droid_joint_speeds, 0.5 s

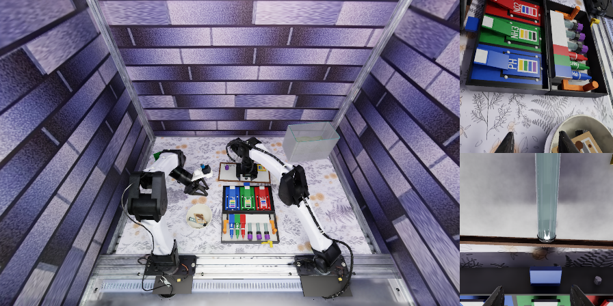R joints 37 144 137 -85 -3 38, 378 -15 62, -5 1 -100, -2 -100 -1, 55. L joints -1 106 75 -78 49 92, 274 177 125, -21 -74 -64, -96 2 29, 39. Camera -143 68 886, 65 0 -76, 0 -100 0

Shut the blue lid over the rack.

[0.00, 0.03, 0.04, -0.02, 0.01, 0.00, 0.42, 0.00, 0.00, -0.01, -0.01, -0.01, 0.01, 0.57]
